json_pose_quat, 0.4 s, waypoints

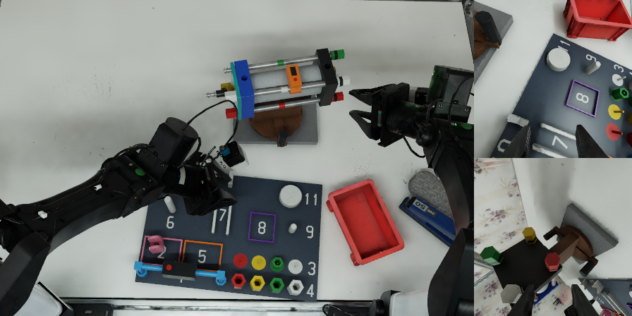R 393 -250 156, 54 61 -58, -66 -11 -74, 35. L 244 -12 78, 5 -73 -68, -94 -27 22, 43. Camera -23 -23 990, 34 0 -94, 1 -100 1
{"right": {"position": [0.393, -0.250, 0.156], "rotation": [0.455, -0.741, 0.490, -0.067], "gripper": 0.035}, "left": {"position": [0.244, -0.012, 0.078], "rotation": [0.315, 0.756, -0.517, 0.247], "gripper": 0.043}}

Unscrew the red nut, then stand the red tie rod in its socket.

{"right": {"position": [0.393, -0.251, 0.155], "rotation": [0.455, -0.741, 0.490, -0.062], "gripper": 0.036}, "left": {"position": [0.276, -0.003, 0.113], "rotation": [0.309, 0.595, -0.622, 0.405], "gripper": 0.046}}
